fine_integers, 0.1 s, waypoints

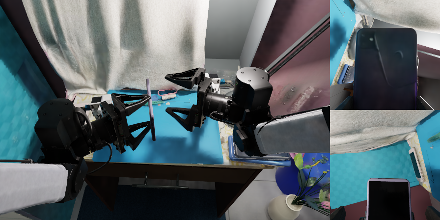R 404 48 149, 34 93 -11, -27 -2 -96, 95. L 344 99 158, 60 -79 -12, 27 6 96, 73. Camera 46 38 581, 59 4 -81, 6 -100 -1
40366,4771,14924,-16069,4917,-749,9460,34356,9928,15774,15313,7389,2996,7278

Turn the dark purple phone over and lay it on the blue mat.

39282,6212,14924,-16116,4885,-834,9460,34282,9919,15788,15320,7397,3060,6226
